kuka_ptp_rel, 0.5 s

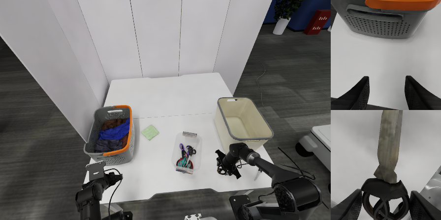R joints 11 82 -40 5 54 74, 210 -253 102, -1 8 -100, -92 -39 -2, 53. L joints 17 37 -33 -7 56 10, 173 346 216, 56 11 -82, 18 -98 0, 41. Camera -94 70 936, 69 -3 -73, -7 -100 -3

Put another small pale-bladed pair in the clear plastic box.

R: PTP_REL {A1 10.64, A2 2.99, A3 -13.19, A4 0.48, A5 5.22, A6 -3.99}
R: GRIP(12.6)
L: GRIP(41.4)
